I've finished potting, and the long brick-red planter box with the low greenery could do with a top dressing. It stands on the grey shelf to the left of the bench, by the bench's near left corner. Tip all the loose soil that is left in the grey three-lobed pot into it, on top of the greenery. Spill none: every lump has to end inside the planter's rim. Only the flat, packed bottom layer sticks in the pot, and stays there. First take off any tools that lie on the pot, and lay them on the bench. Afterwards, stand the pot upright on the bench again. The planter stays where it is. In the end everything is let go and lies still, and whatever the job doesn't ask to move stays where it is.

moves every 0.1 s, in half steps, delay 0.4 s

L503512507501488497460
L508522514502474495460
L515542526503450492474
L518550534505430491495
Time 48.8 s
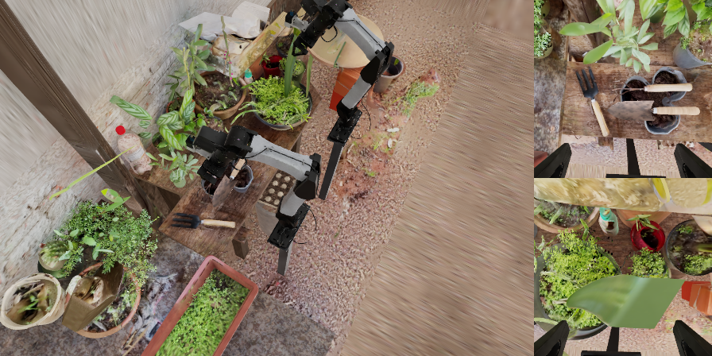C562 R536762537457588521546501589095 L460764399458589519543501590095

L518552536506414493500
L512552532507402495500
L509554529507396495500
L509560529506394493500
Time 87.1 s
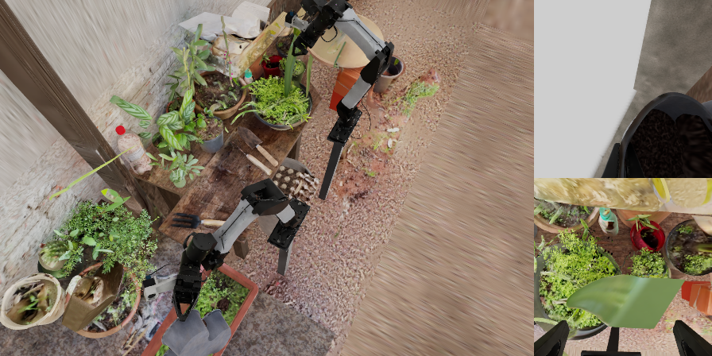C562 R536762537457588521546501589095 L455740277502460409476589460007

L445552498500512468494
L447556495501510470494
L445556496501510470494
L451552496502510471494
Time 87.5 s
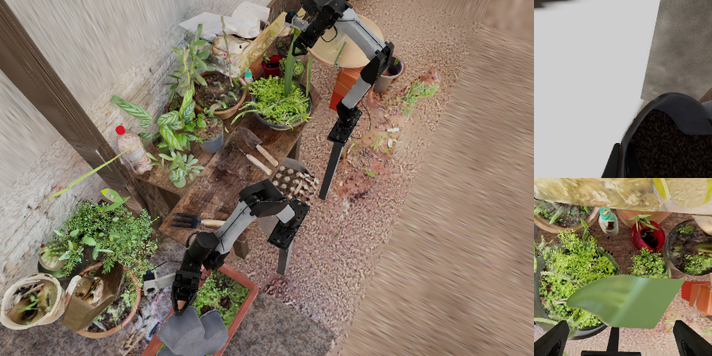C562 R536762537457588521546501589095 L453738279498454411476587456007

L466534500501508480494
L484508502500506489494
L496494501
L500494500
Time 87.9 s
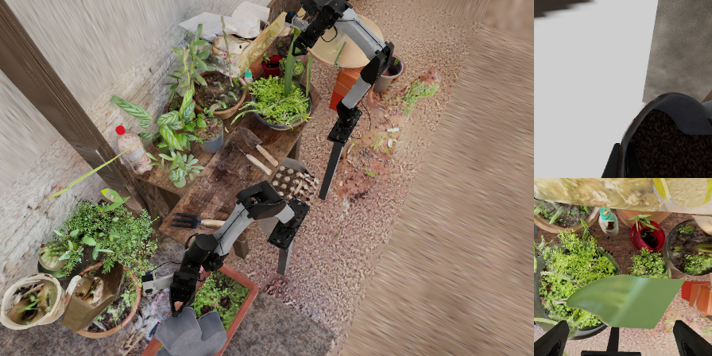C562 R536762537457588521546501589095 L448744278491455411483589457007

L504494499
L506494500
L506492500
L509492501
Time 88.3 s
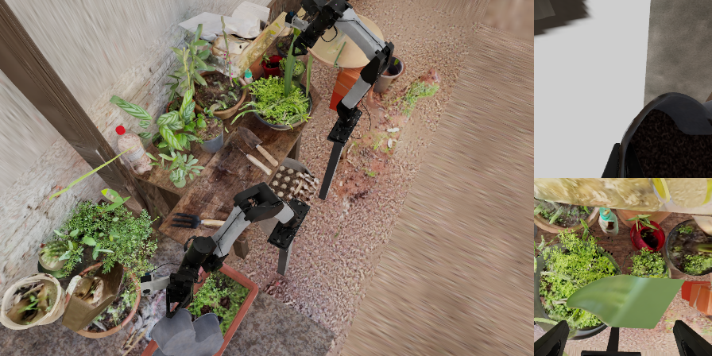C562 R536762537457588521546501589095 L446746278486456411487590457007

L509490501
L507490502
L507490502
L509490501
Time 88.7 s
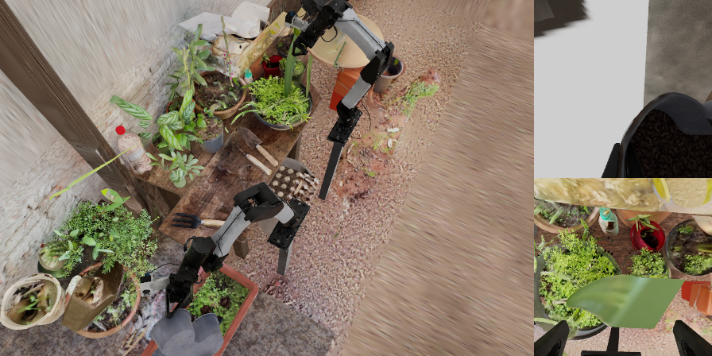C562 R536762537457588521546501589095 L445747278485456411488590458007

L517484506506492510494
L526476511514486518494
L541462523528476532494
L551452532536470544494
L555454536544468547494
L558468538548470546494
L547498533548476535494
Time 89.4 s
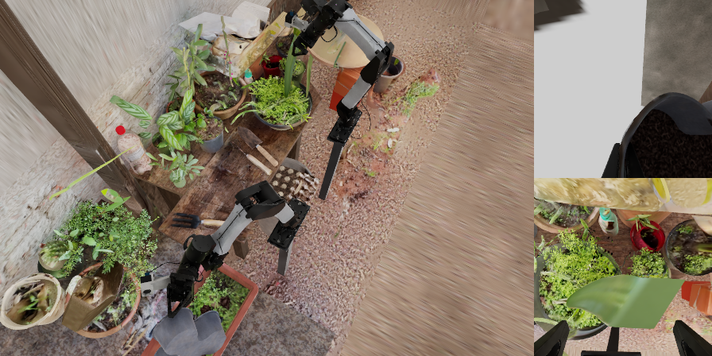C562 R536762537457588521546501589095 L448745279493461408486591462007

L532524528546482525494
L517542526543488516494
L509550524540490510495
L508548527535494508495
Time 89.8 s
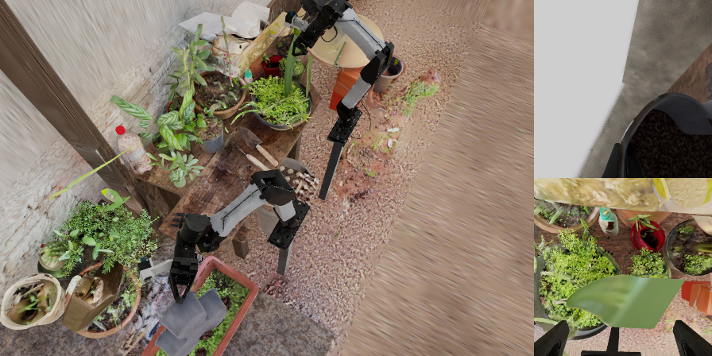C562 R536762537457588521546501589095 L457732287512479403465590476007

L514542531531494509495
L520538535530494510495
L522532539530494510495
L524532544532494511495
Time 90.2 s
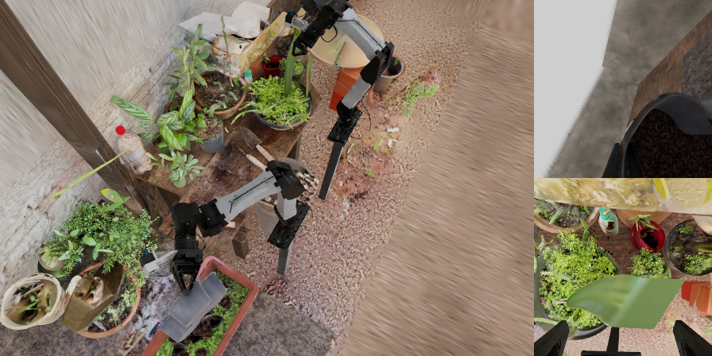C562 R536762537457588521546501589095 L458734291515497401457590491007

L525536548532494511495
L528550556539496511495
L530566559546498508495
L531582580559504509495
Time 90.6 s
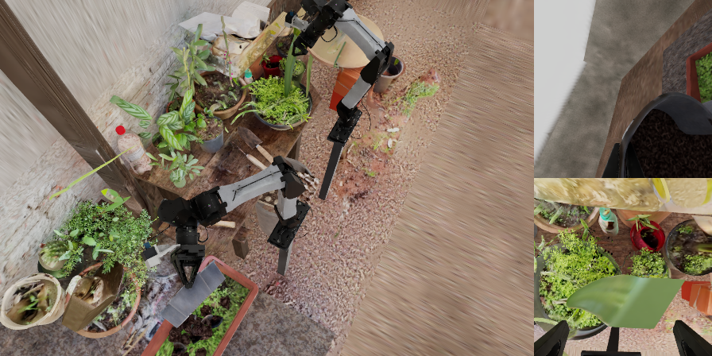C562 R536762537457588521546501589095 L459735297512512401449586505007

L534586598570510514495
L535594617576520518495
L537592627578526519495
L538588631574534520495
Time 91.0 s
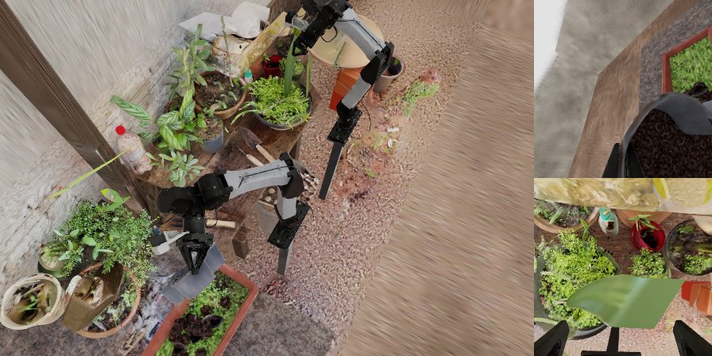C562 R536762537457588521546501589095 L462736306503533406439575524007

L529592630573542521495
L511604627569550518495
L491608626567558517495
L472604625562564521495
